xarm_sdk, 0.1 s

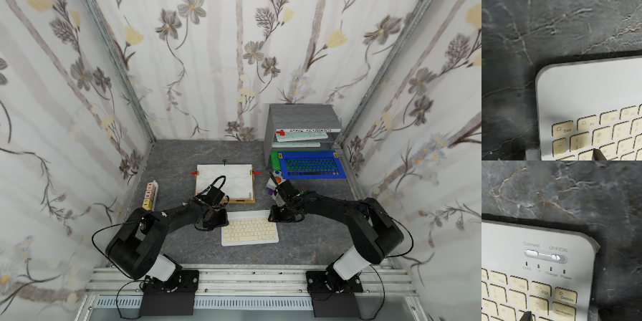R 240 -104 22, 5 34 -94, 11 -94 -34, 40. L 219 127 21, 11 -34 -93, 6 -94 35, 41. Camera -107 61 878, 63 -1 -78, 0 -100 2
right.set_servo_cartesian([239.6, -104.3, 22.5, -160.3, -5.0, 4.7])
right.set_gripper_position(359)
left.set_servo_cartesian([218.6, 127.2, 21.5, 159.7, -5.1, 5.2])
left.set_gripper_position(371)

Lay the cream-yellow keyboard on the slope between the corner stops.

right.set_servo_cartesian([241.4, -97.4, 21.5, -160.1, -5.3, 4.6])
right.set_gripper_position(356)
left.set_servo_cartesian([221.4, 118.2, 20.7, 159.5, -5.3, 5.3])
left.set_gripper_position(362)
